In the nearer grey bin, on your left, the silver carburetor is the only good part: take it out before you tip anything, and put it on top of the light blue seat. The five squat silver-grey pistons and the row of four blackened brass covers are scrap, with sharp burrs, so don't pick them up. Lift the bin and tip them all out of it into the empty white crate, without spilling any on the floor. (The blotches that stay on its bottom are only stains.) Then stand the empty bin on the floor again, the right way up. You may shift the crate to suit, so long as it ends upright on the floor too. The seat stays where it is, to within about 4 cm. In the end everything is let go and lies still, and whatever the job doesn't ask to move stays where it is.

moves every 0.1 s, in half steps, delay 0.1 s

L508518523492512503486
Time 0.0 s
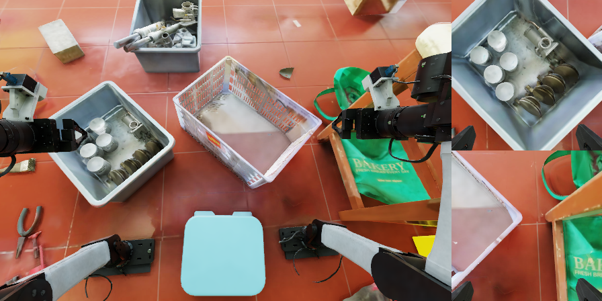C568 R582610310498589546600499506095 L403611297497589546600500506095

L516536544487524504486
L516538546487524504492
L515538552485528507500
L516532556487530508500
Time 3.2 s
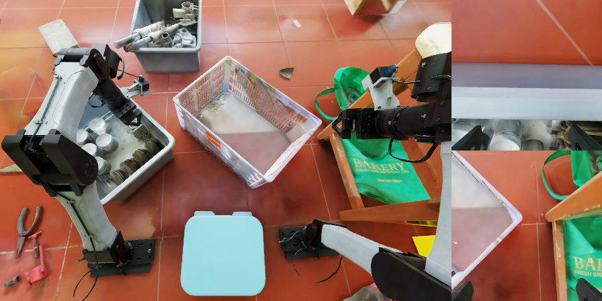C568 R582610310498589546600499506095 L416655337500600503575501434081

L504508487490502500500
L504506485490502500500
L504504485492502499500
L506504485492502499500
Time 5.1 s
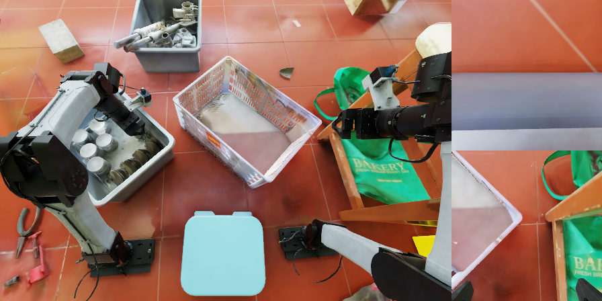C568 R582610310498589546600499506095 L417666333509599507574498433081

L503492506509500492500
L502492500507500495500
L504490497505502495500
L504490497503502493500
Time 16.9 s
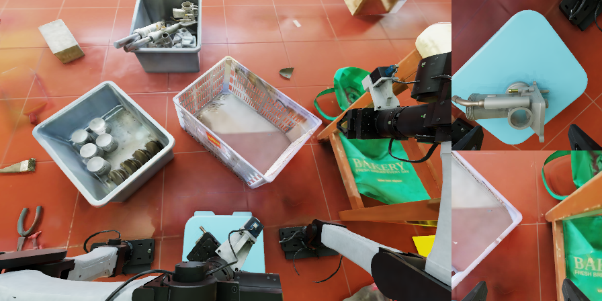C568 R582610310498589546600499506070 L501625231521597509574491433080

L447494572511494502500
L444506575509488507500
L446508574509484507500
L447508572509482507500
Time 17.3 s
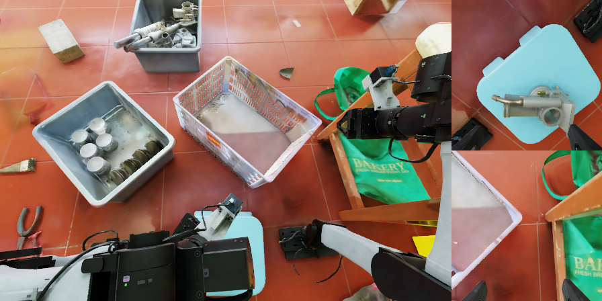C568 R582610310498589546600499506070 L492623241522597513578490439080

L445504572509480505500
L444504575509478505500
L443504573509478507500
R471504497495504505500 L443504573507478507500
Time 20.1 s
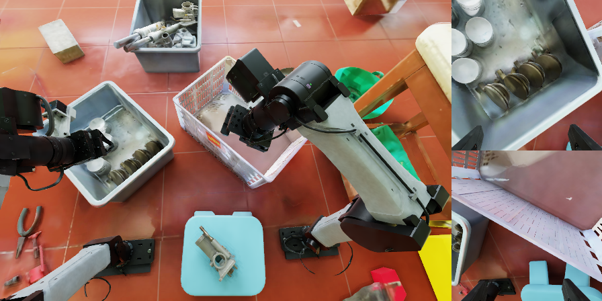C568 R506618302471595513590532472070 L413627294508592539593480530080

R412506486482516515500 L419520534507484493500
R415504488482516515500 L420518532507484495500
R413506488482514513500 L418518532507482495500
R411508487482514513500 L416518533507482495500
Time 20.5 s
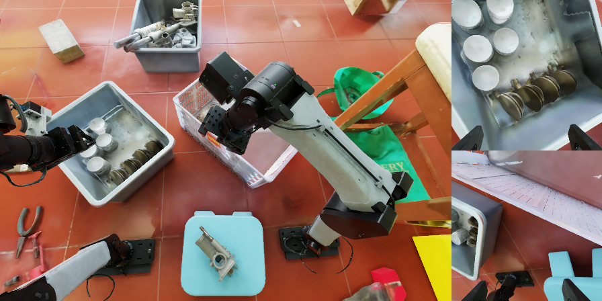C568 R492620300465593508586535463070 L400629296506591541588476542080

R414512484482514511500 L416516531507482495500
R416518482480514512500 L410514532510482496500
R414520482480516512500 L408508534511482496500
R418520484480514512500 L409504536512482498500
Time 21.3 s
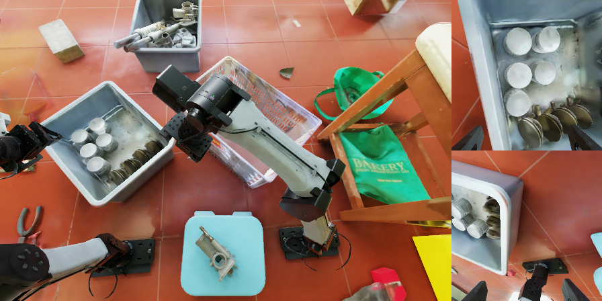C568 R467628296456590497577536447070 L374634299501590544573469561080

R412538486482514515500 L402512533510480496500
R417538488482514515500 L404514533510480496500
R431546498488510510500 L419524536508486499500
R444546503491508510500 L437530535506492501500
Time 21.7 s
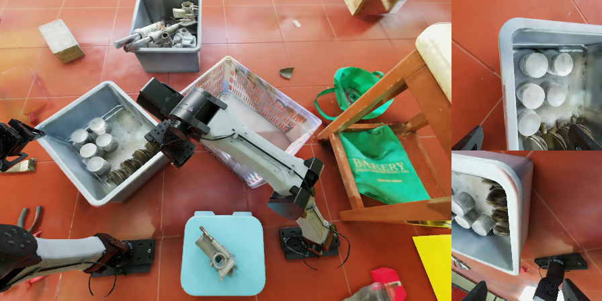C568 R456634294451587493572536440070 L361636301499589546565466568080

R457540507495504507500 L449530537506498501500
R465536508497504505500 L453526534506498501500
R470526505 L460518529507498503500
R478526504 L468518528505498503500
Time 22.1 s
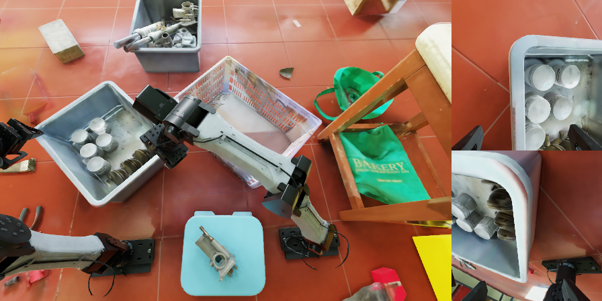C568 R450639295448585492569536437070 L356640304499589546563465569080

R484524503 L474518527
R487524504 L476522526
R490528504 L478526526
R491530506 L480528524
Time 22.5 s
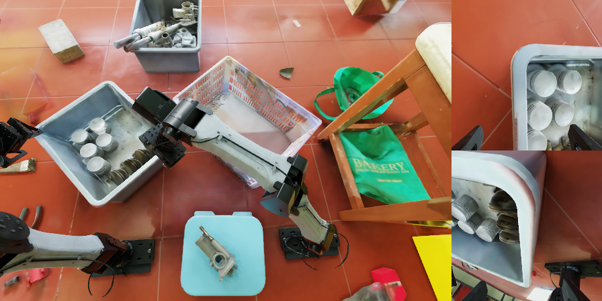C568 R449641296447585493568537437070 L354642306498588547564465569080

R491532508 L480530524
R493528507 L483530521
R494526503 L487530518
R496522501 L491528516
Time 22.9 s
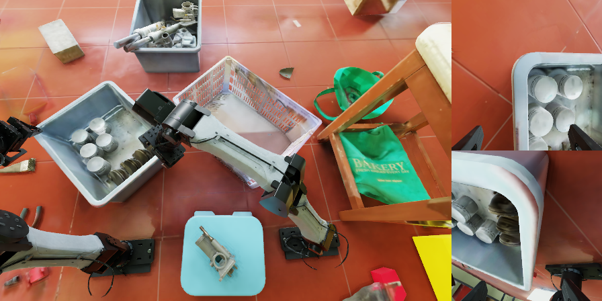C568 R448643297447585493568537437070 L352642307497587548564465568080

R496520499 L492526514
R498516500 L492526514
R498518500 L494526513
R498518500 L494526513
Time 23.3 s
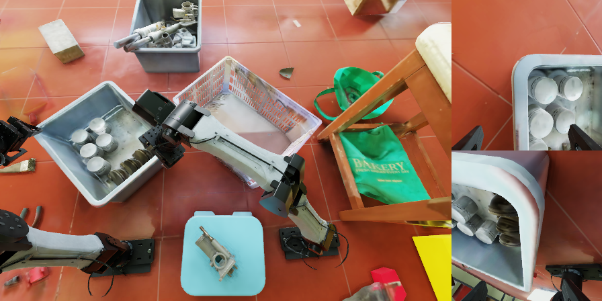C568 R448644297447584493568538437070 L352643307496587549564465568080

R498518498 L494526513
R498518498 L492526512
R498518498 L492526512
R498518498 L493522509
R498516500 L495516509
R498516500 L495514509
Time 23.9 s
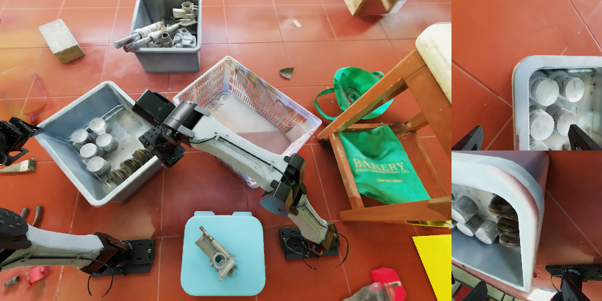C568 R447644297447584493568538437070 L352644308497587548564464569080

R498516500 L495514509
R498516498 L495514507
R498516498 L495514507
R498514500 L495514505
R500510500 L497510505
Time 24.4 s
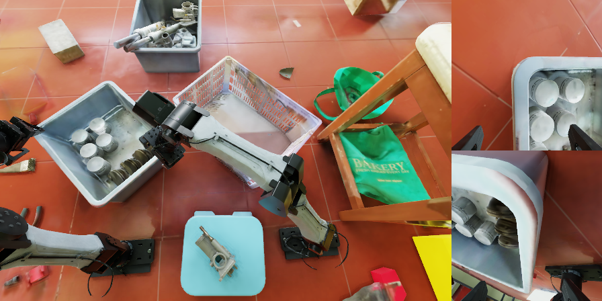C568 R447645297447585493568537437070 L352644308497587548563464569080

R500508500 L497510505
R498508498 L497512505
R498508498 L497510505
R500508500 L497510505
R500508500 L497512505
R500508500 L497512505
R500508498 L497510505
R500508500 L499510504
R498508498 L499510504
R495532505495500497500 L496534515
R490554512493502493500 L494556523
R490554512493502493500 L493556521
R490552514495504495500 L490554524
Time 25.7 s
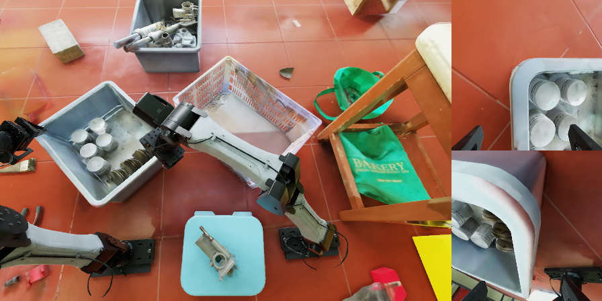C568 R447649297449586491569534437070 L352649310498588548563464568080

R492536514 L486542523503496504500
R491526516498504500500 L486538525503496504500
R492530514 L489538520
R494532513 L487534518
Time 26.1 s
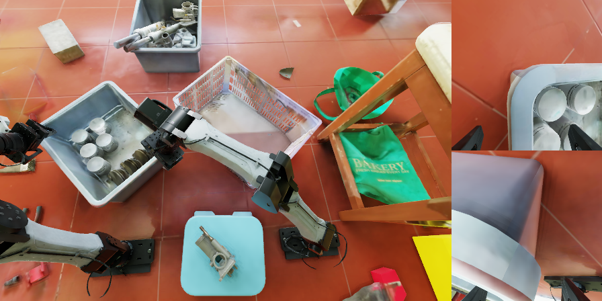C568 R445655298451586490569532436070 L352655313498587548563463568080

R494526511 L488530514
R494520511 L490526512
R496522511 L490526510
R497528509 L491528510
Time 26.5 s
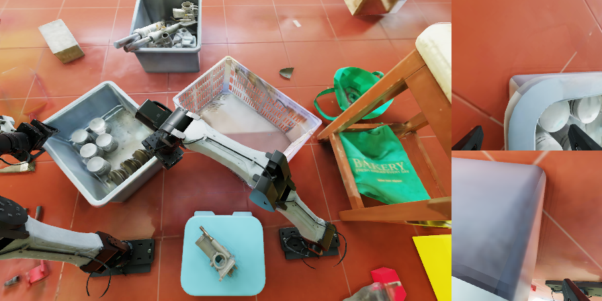C568 R444658300450586490569532435070 L352658315498587549563463568080

R499532508 L491528508
R501528506 L493524505
R501522504 L492518503
R501516504 L494514503
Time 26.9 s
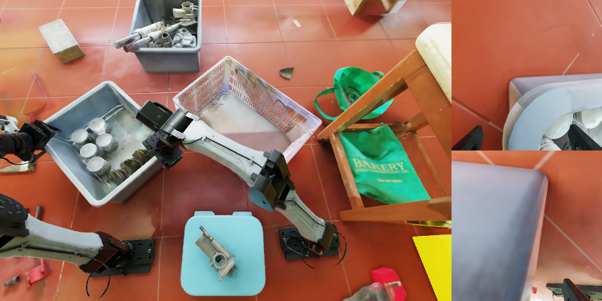C568 R444660300450586490569532435070 L351660316498587549563463568080

R503514504 L494512501
R503514504 L494514501
R503514504 L494514501
R503514504 L496514501
R502514502 L496514501
R502514502 L496514501
R502512502 L494514499
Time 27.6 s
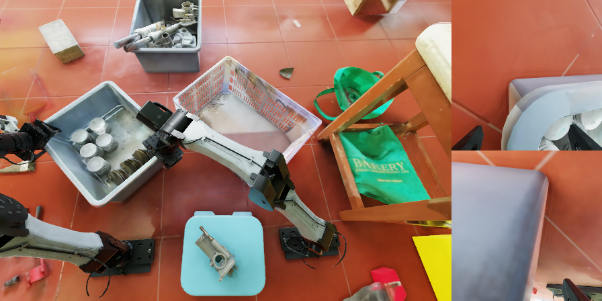C568 R444660300450586490569532435070 L351660316497587550563463568080

R502510502 L494514499
R502510502 L496512499
R502510502 L496510499
R502508502 L496508499
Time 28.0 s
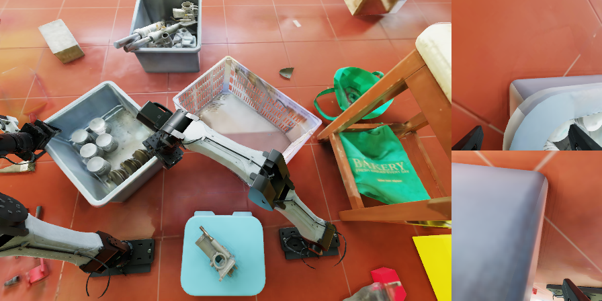C568 R444661300450586490569532435070 L351661316497587549563463569080

R502508502 L496508499
R502508502 L496508499
R502508502 L496508499
R502508502 L496508499
R502508502 L498508500
R502508502 L498506500
R502506500
R502504500
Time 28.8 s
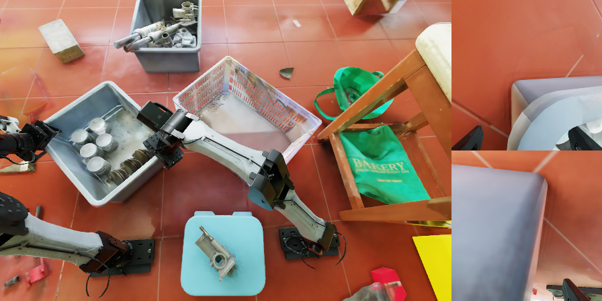C568 R444661301450586490569532435070 L351662316497587548563464569080

R502504500
R502504500
R502504500
R502504500
R502504500
R502504500
R502504500
R502504500
R502504500500500498460 L500500500500500500460
R502504500500500498460 L500500500500500500460
R502504500500500498460 L500500500500500500460
R502502500500500500470 L500500500500500500460
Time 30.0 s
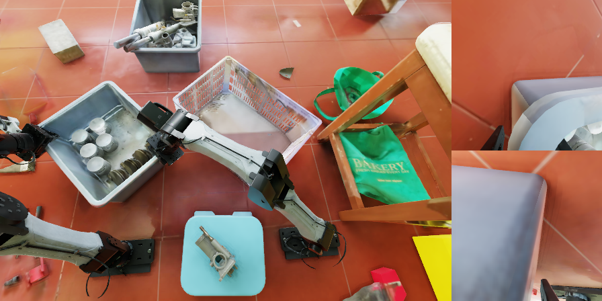C568 R444662301451586490569532435026 L351662316497587548562464569037

R502500500500500500479 L500500500500500500468
R500500500500502500486 L500500498500500500486
R500500500500502500486 L500500498500500502486
R500500500500502500486 L500500498500500502486
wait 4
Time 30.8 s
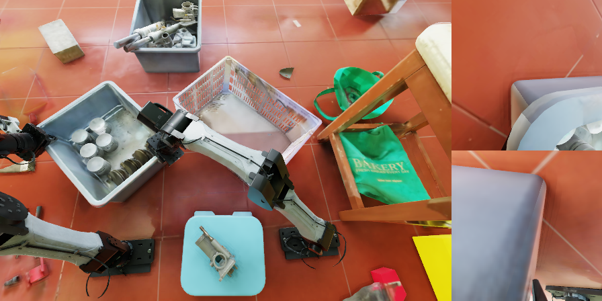C568 R444662301451586490569532435016 L351662316497587549563464569015

R502490498 L502488498
R503480493 L504476497
R505472491500504502490 L506464497500502502490
R506462489 L507452495
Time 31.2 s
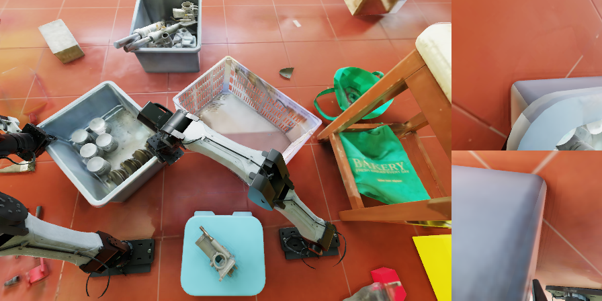C568 R444662301451586490569532435016 L351662316497587549563464569015

R510452488503504504490 L511440494502504502490
R510444486503506504490 L511428494505504503490
R511434484503506504490 L511416494505504505490
R511424484503506504490 L509404494507504507490
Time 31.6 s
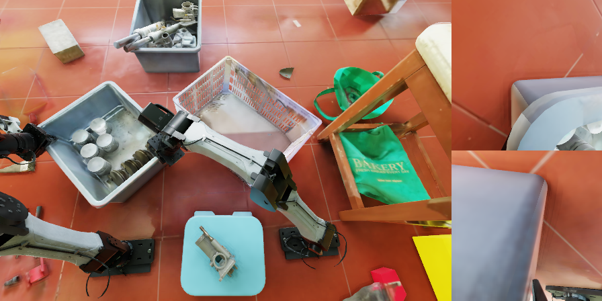C568 R445662300450586490569532435016 L351662316497588548563464569015

R513416484503506506490 L511394496509504507490
R513406482505506507490 L512382498512504508490
R511396480506506509490 L513370502514504510490
R509388482506506511490 L511360506518506511490
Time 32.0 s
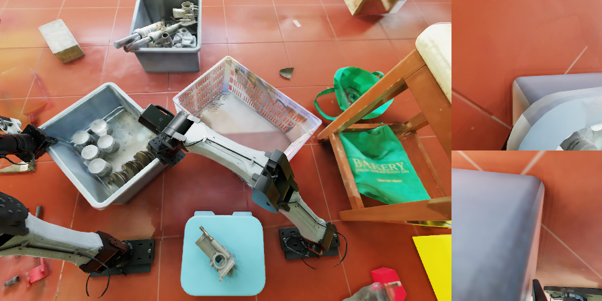C568 R446662299453588491569530434016 L353662313500590544562466570016

R508378485509506515490 L510350512523506514490
R504380485509504517490 L507354517527506516490
R498380488511502518490 L504358522529506515490
R496372490512502520490 L502350526533504517490
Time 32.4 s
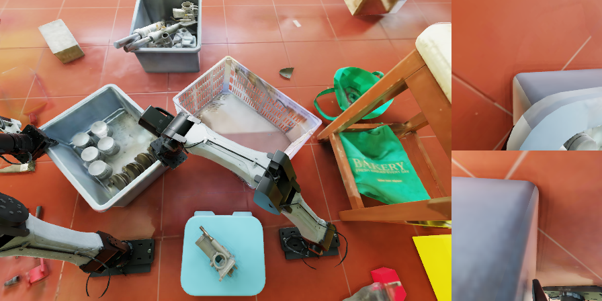C568 R449661297456589490568527432016 L355660311501592539563469571016

R493372495514500522490 L499354529533504517490
R493372497514500524490 L499356529535504516490
R491372497514500524490 L497356531535504516490
R490372500514500524490 L497358531535504516490
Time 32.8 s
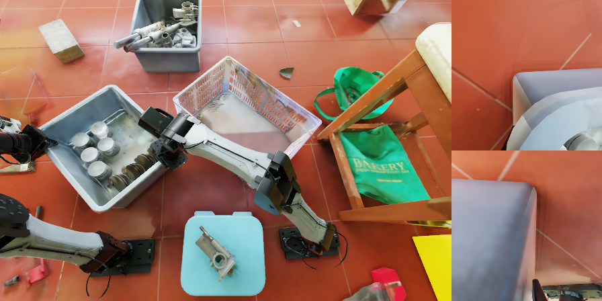C568 R449661296457590490568525431016 L355659310501592538563470571016

R488372500514500524490 L496358533537504516490
R488372500514500524490 L496360533537504516490
R488372500515500526490 L496360533537504516490
R488372502515500526490 L496360533537504516490
R488372502515500526490 L496360533537504516490
R488372502515500526490 L496360533537504516490
R488374500515500526490 L496364533537504516490
